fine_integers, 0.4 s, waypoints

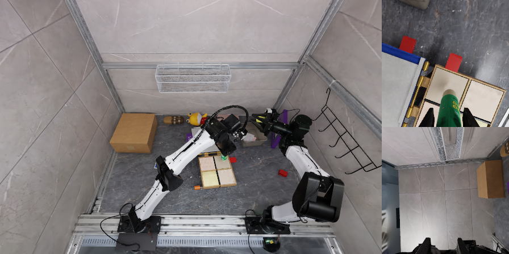R 388 -238 355, 48 88 4, -7 9 -99, 27. L 287 -120 234, 18 -36 -91, -89 -45 0, 29. Camera -122 54 892, 65 1 -76, 1 -100 0
38840,-23755,35530,-14667,4522,-3160,2689,28736,-11952,23413,24499,-15136,5192,2923

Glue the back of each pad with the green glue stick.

38846,-23756,35504,-14666,4540,-3144,0,29089,-12157,20006,24940,-15376,4182,0
